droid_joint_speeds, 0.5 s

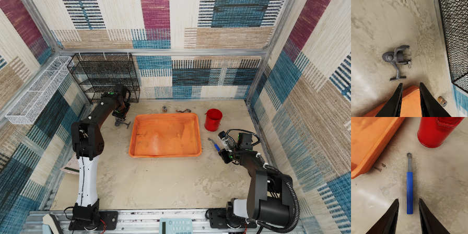R joints -13 78 34 -15 -20 -36, 307 -316 49, 53 22 -82, 45 -89 5, 41. L joints -8 135 124 -57 -10 -74, 550 257 92, 38 12 -92, 87 -39 31, 34. Camera -109 -63 869, 63 0 -78, -1 -100 -1

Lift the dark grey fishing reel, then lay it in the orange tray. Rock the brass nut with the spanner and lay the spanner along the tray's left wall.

[0.07, 0.09, 0.14, -0.10, 0.06, 0.05, 0.58, 0.00, 0.12, 0.15, -0.08, -0.01, -0.04, 0.66]
